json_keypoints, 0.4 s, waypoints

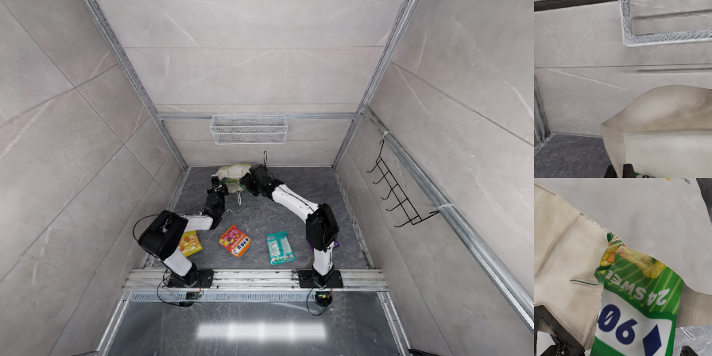R 408 60 225, 54 59 -60, -18 -62 -76, 69. L 436 215 231, 98 20 8, 21 -98 -7, 3. Camera -118 -56 906, 64 0 -77, 0 -100 0
{"right": {"points": [343.4, -10.4, 297.5, 416.3, 87.6, 259.1, 399.9, 32.3, 190.9]}, "left": {"points": [318.5, 191.2, 221.2, 438.0, 204.2, 230.1, 433.2, 226.5, 231.8]}}

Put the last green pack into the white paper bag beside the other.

{"right": {"points": [348.2, -7.7, 297.8, 418.5, 93.2, 261.5, 403.4, 38.1, 191.5]}, "left": {"points": [317.7, 191.4, 221.4, 436.9, 205.7, 230.7, 432.8, 225.3, 232.0]}}
